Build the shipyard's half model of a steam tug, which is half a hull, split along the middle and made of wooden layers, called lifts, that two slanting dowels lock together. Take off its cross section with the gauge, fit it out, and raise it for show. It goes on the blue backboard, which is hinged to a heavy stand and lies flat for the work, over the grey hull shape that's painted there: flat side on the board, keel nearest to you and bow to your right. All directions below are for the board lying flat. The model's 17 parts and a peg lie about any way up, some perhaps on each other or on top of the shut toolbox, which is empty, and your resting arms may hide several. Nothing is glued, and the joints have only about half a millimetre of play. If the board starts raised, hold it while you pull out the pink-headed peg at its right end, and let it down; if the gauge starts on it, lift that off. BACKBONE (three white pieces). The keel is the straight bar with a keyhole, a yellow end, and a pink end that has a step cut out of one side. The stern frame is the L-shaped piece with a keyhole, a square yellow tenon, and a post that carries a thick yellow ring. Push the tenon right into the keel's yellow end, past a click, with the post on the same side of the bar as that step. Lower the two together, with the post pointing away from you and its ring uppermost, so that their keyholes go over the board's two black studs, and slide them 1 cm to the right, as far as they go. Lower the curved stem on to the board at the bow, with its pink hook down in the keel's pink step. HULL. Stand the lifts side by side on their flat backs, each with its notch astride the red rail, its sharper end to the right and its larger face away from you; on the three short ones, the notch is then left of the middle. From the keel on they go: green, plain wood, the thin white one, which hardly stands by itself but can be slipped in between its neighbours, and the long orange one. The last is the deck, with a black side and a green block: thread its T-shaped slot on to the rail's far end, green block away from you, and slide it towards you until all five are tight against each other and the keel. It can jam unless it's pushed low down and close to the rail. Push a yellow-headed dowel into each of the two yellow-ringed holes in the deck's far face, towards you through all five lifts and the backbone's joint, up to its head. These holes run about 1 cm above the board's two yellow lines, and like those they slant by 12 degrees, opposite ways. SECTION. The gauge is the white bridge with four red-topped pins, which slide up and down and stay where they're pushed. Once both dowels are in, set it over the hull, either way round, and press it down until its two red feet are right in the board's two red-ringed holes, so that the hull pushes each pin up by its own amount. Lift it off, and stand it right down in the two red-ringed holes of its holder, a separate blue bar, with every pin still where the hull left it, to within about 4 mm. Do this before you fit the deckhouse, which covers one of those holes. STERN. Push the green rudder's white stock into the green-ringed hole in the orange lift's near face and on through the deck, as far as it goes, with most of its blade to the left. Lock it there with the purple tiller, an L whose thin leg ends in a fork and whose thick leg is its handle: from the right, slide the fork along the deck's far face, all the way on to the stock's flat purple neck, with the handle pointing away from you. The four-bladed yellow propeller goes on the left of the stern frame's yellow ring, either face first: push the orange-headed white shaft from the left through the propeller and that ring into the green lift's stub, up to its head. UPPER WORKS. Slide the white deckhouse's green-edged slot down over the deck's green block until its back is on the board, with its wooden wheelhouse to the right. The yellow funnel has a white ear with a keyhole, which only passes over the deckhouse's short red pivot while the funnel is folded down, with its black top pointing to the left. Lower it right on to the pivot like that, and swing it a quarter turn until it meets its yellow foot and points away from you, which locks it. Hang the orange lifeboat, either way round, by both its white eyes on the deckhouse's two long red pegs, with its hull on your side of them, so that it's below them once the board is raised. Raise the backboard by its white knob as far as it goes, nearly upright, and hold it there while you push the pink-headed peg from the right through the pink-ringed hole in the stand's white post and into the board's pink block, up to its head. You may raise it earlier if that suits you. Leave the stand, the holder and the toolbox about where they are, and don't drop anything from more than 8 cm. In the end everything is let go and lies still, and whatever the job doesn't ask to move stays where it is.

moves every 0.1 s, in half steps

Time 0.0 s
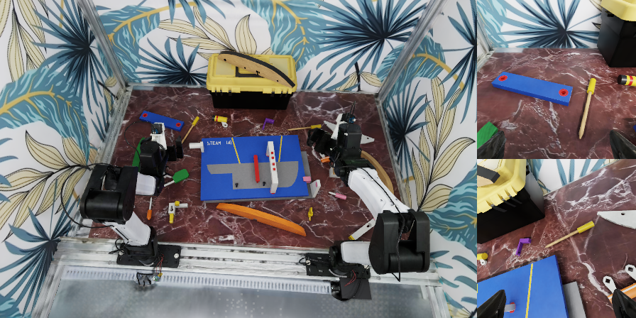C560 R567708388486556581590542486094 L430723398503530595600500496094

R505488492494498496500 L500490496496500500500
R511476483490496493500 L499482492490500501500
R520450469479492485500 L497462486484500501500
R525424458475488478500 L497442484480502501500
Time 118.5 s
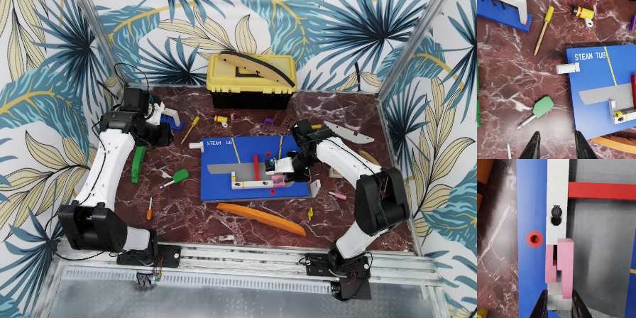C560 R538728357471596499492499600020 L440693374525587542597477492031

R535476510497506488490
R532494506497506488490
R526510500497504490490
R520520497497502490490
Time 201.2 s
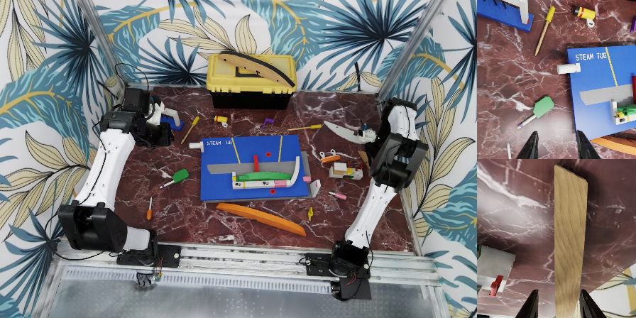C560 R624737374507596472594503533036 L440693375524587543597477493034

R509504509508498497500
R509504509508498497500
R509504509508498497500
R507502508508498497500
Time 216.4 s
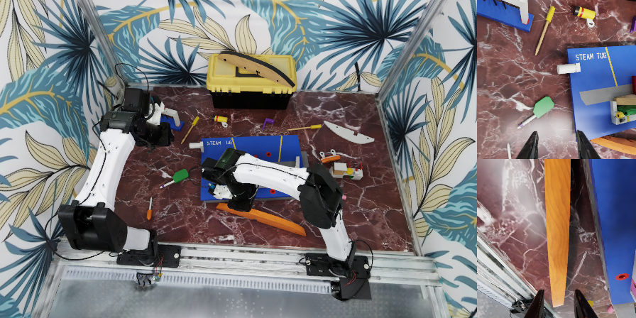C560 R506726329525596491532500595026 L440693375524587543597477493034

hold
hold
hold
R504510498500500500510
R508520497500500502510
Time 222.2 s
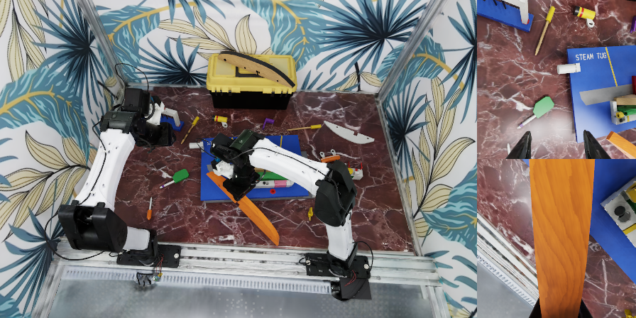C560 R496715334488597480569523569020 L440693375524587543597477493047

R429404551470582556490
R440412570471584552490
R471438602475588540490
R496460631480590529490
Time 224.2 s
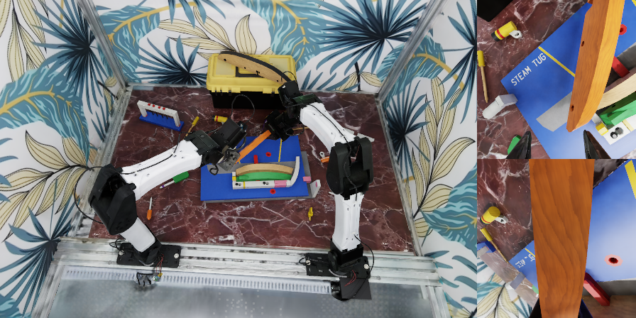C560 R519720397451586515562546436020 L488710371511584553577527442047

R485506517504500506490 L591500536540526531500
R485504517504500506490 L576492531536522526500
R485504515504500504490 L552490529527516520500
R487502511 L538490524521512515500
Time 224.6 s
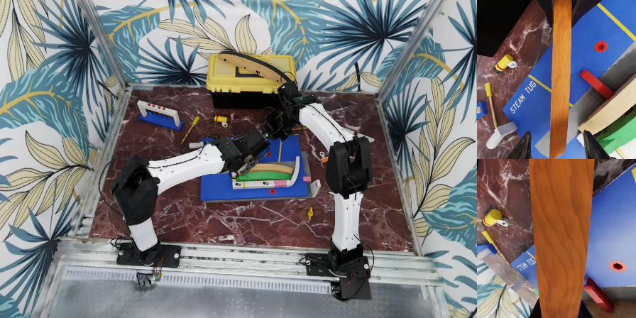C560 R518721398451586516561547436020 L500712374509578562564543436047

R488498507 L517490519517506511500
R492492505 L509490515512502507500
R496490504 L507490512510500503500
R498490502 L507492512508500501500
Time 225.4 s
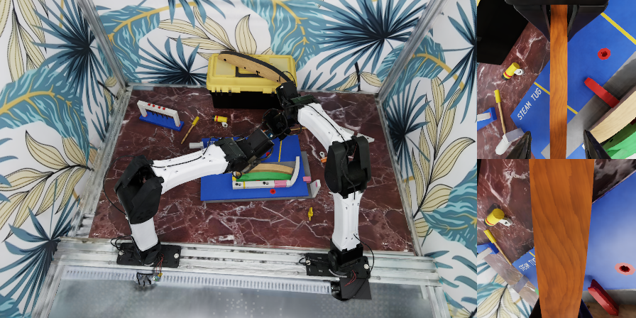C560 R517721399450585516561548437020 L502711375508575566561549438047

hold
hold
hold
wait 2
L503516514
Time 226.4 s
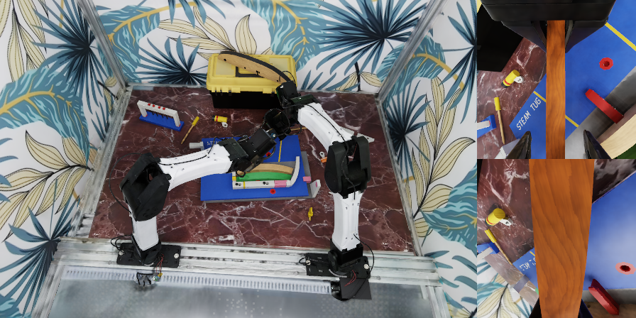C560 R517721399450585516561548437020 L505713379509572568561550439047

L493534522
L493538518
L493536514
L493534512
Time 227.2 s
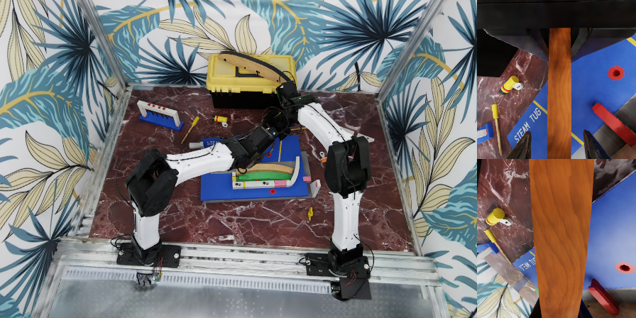C560 R517721399450585516561548437020 L505717384510571569561551439047

L491536509494500500500
L490532503492500501500
L490528501492500501500
L488524499494500500500
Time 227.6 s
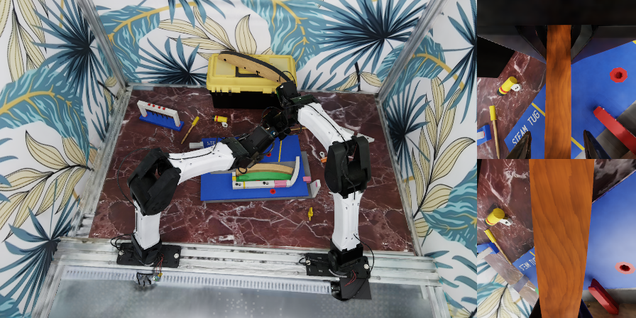C560 R517721399450585516561548437020 L506719385510571569561551439047

L488522499494500500500
L488522497494500500500
L488522497494500502500
L490518497494500502500
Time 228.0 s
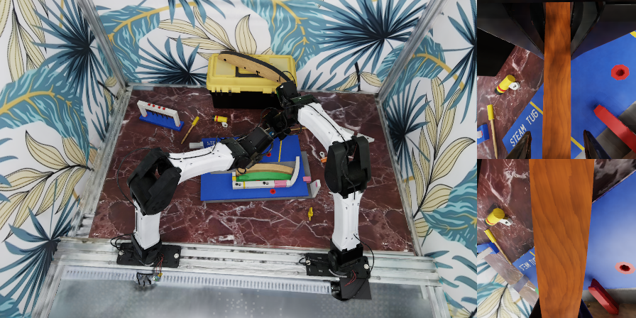C560 R517721399450585516561548437020 L505720385509572568561550439047

L494510498
L496506498
L498504498
hold
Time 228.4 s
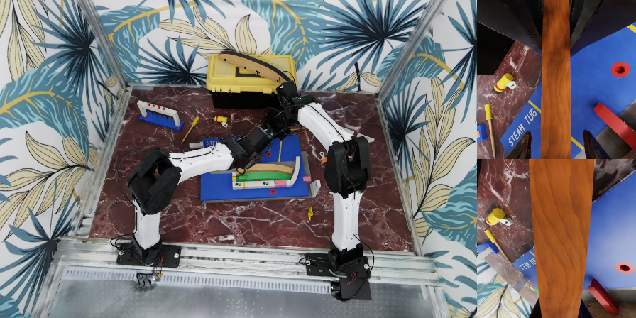C560 R517721399450585516561548437020 L504721385510573568561549438047

hold
L500502498500500500460
L500500498500500500460
L500502498500500500472
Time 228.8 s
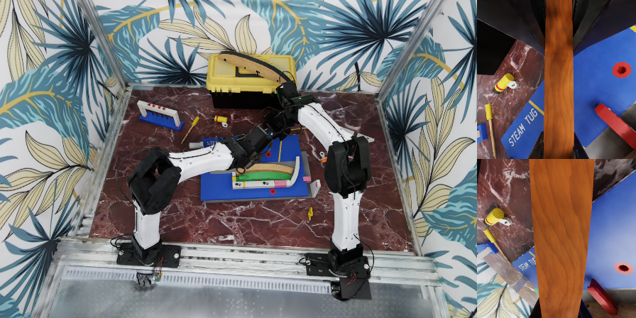C560 R517721399450585516561548437020 L504721386509573568561549438020

L500502496498502500480
L500502498498502500480
L500502496498502500480
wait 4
R498498500500500502514
R498498500500500502510
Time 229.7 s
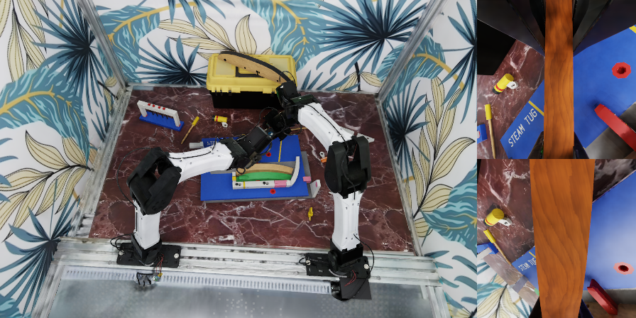C560 R517721399450585516561548437026 L504722385510574567561549437020

R498498500500500502508
L502492502
L504490504
L502490504
L502490504
L504490504
L502490504
R510486499 L502490504
R518474497 L502490504
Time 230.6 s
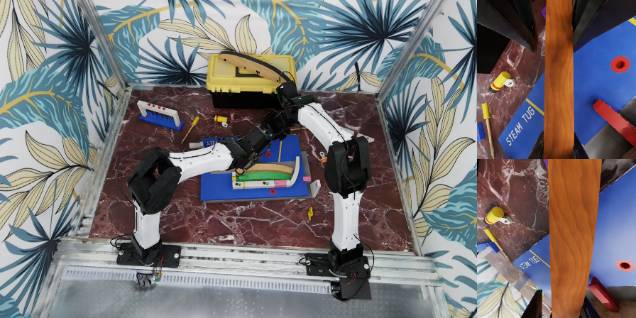C560 R517721398449585515560548436029 L503723385509574566560549437020

R530454492 L502490504
R535436488 L502492504
R562424468507492492500 L500492500496510494490
R581422449513486485500 L496494496488522493490
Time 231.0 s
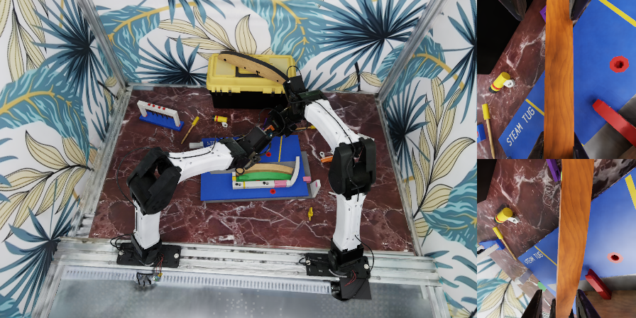C560 R522712398449584519561551439029 L504723385511576564558548434020

R603434423520476473500 L489496487475542488490
R624460402521472461500 L479490483467554482490
R633486391521468453500 L478484475461564479490
R638496395523466448500 L488484469458572475490
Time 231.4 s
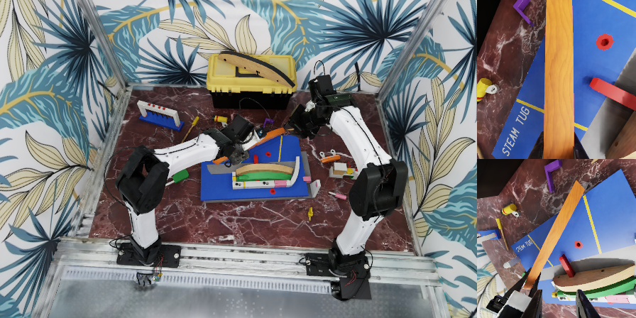C560 R539700387457585529573552457029 L498724384526585546544531416020

R638496399523464446500 L499492460458574477490
R636494401525464446500 L507490457460572475490
R624494406521466451500 L514492463466564476490
R612500411517466453500 L514510465471554478490
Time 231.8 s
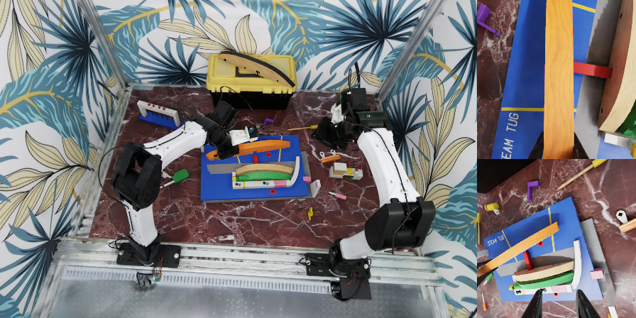C560 R560693374470586542588542477029 L495722382543588520520513403020

R591506426511470459500 L510524467475542486490
R574516435504474466500 L510524469479532487490
R551522449496480474500 L513510479485520489490
R535526458493484480500 L513500487491512489490
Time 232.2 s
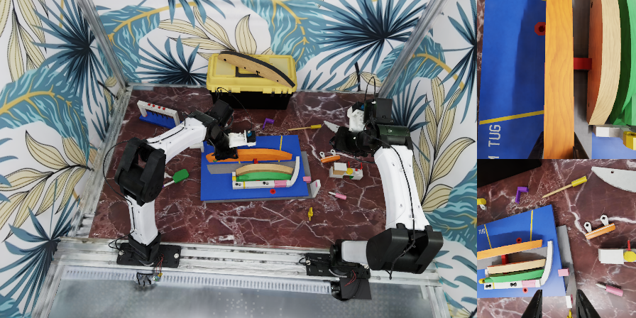C560 R571689368478584549595530490029 L495725379547588507507504400020

R518530467489488487500 L513500489491508491490
R510534471485494491500 L512500493493506490490
R506532476484496495500 L512500495493504490490
R506532476484500495500 L512502495493504490490
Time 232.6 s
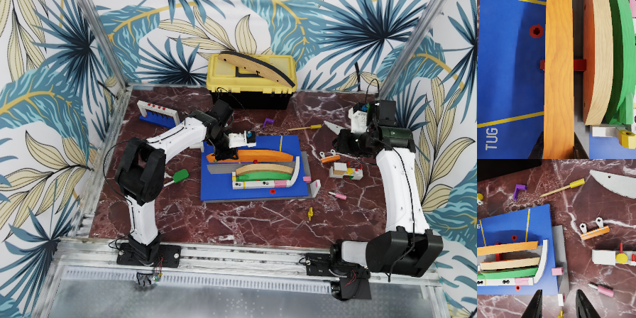C560 R572689367479584550596527494029 L495725378548587505505503400020

R504532476484500497500 L510502497495502492490
R505532478484500497500 L508500499498502494490
R505526480486502497500 L506498502
R503518488490502497500 L504498502
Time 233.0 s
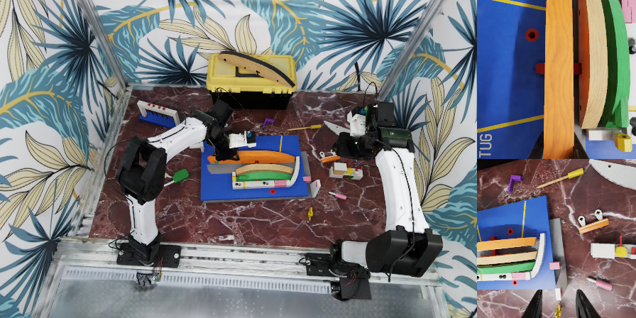C560 R573692364480587545596526493029 L496725378551586502504500400020

R502512494494502498500 L502498504
R502508498 L500500504
R500504500
hold
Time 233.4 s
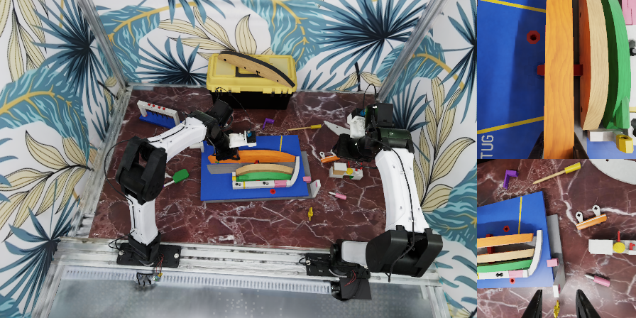C560 R573693363481588544597525492029 L496725378551586503504501400020

hold
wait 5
L494506502500498498490
L492510505502498494490
L492512503502498494490
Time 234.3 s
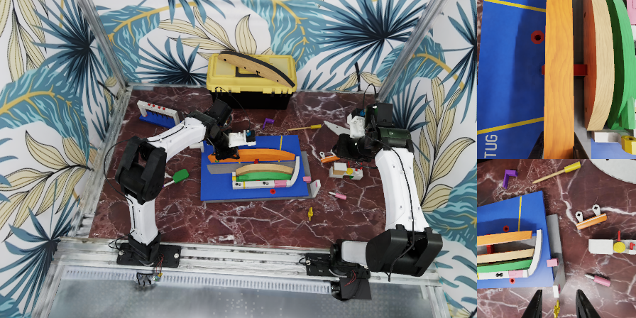C560 R573693363481588543597525492029 L496726379552585504505502400020

L494510498
L500500496
L502496494
L501496492
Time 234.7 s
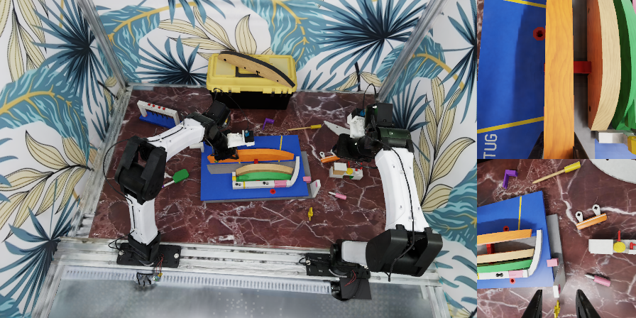C560 R573693363481588543596525492029 L496727380553585505505502400020

L499498492
L499496492
L500494496
L500492498
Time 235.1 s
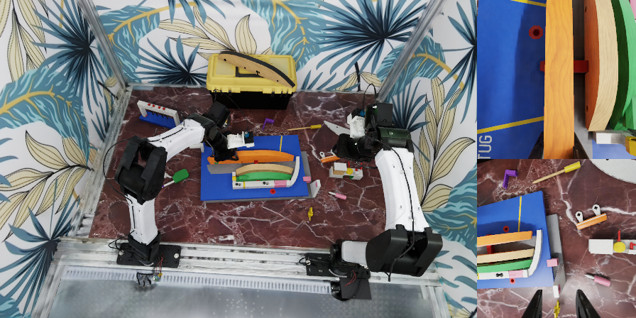C560 R573693363481588543596525492029 L495728379553585503505501400020

L500492498
L500492500
L500490500
L500492500
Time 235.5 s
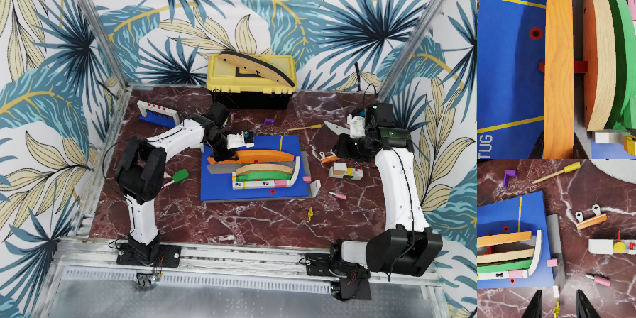C560 R573693363481588543596525492029 L495727379554584504505501400020

L500496500
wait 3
L500506500
L500512500
L500518500
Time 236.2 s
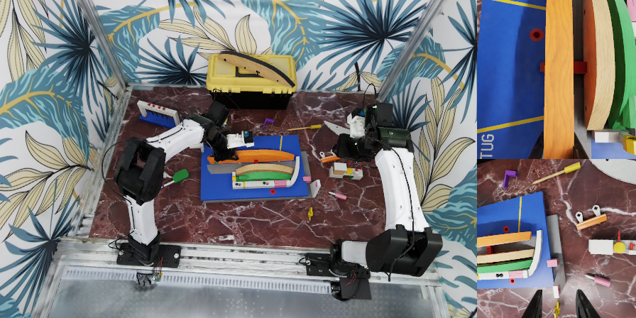C560 R573693364481588544596525492029 L495727379554584504505502400020

L500524498
L500520500
L502520500
L502524500
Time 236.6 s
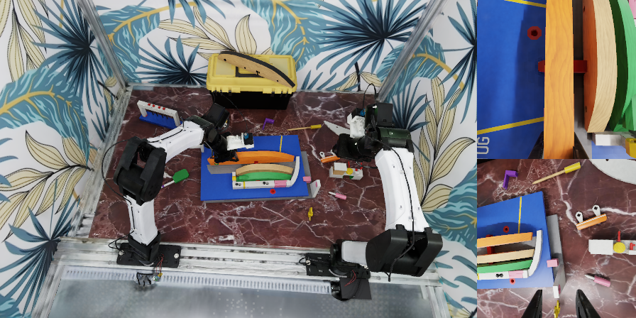C560 R573693364481588544596525492029 L495728378555584504505502400020

L502524500
L502522500
L502524500
L502522500
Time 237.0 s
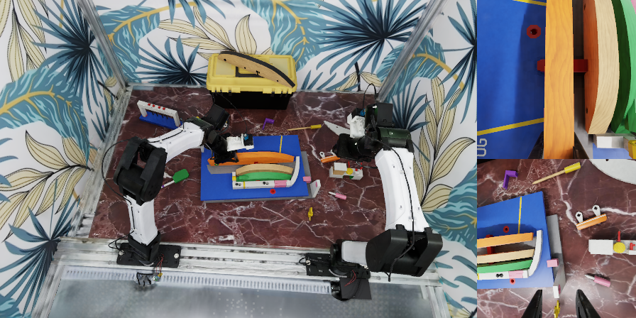C560 R573693364481588544596525492029 L495730378555584505505503400020

L502520500
L502518500
L502518500
L500518500
L500518500
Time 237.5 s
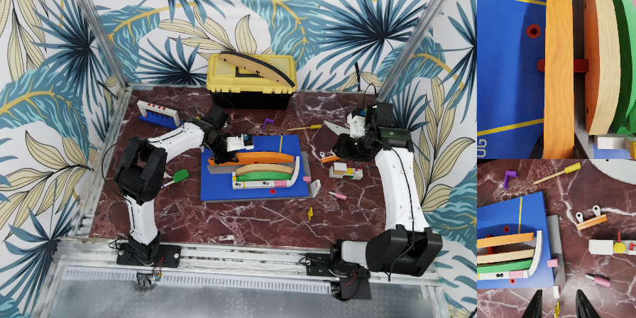C560 R573693364481588544596525492029 L496730378555583505505503400020

L500516500
L498512500
L498508500
L498506500
L498506500
L498506500
L498506500
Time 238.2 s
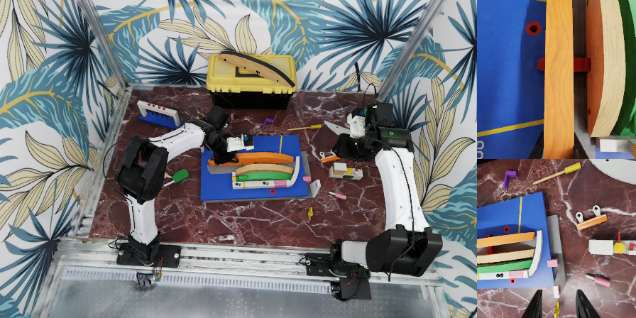C560 R573693364481588544596525492029 L496731379555584505505502400020

L498506500
L498506500
L498506500
L498506500
L498504500
R500500500500498500540 L498504500500502502514
R500502500500498500540 L498504500500502502506
R500502500500500500533 L498504500500502502505
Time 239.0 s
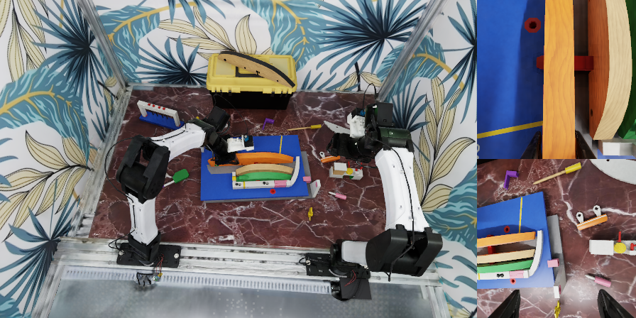C560 R573693364481588544596525492071 L496733379554584504505501400028

R500500500500500500512 L498494498
R500500500500500500506 L498488498
L498488498
L500488498
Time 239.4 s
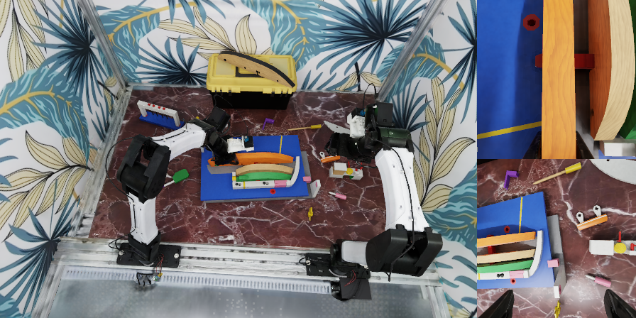C560 R573693364481588544596525492080 L495733379553584504505501400026

L500488498
L500488498
L500488498
R515514519498504498500 L496482498
R529528538498506496500 L492476499
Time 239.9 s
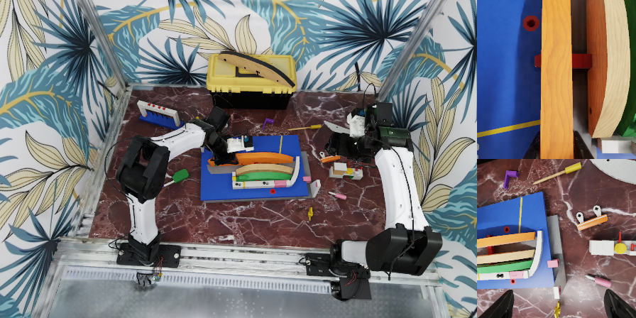C560 R573694365481588543596525491080 L495732378553584504504502400026

R549550573495512492500 L488474499
R566562596495516488500 L486474501
R577566611497518484500 L488478501
R584564617497520482500 L488478503
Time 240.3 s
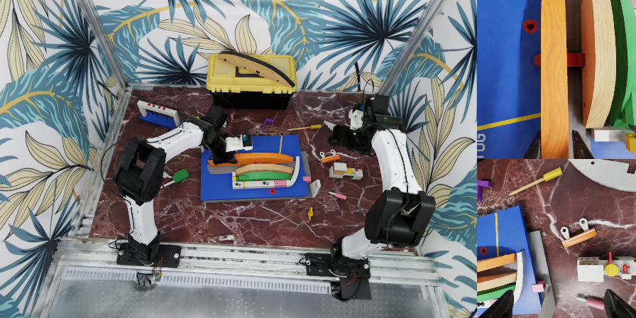C560 R582706379486591538596522483080 L494729378553585504504502400026

R584562617499520482500 L488480503
R586560617499522480500 L490480503
R585564611497524480500 L490480503
R587566609495526482500 L490480503
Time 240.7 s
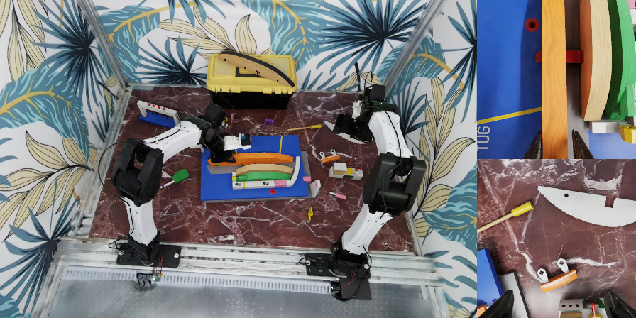C560 R592716395494593537596516476080 L493728377553585504504502400026

R587568607495526482500 L490480503
R589572602493526482500 L490478503
R582568591493524482500 L478458501498498496500
R573564577491524485500 L464438500498496496500
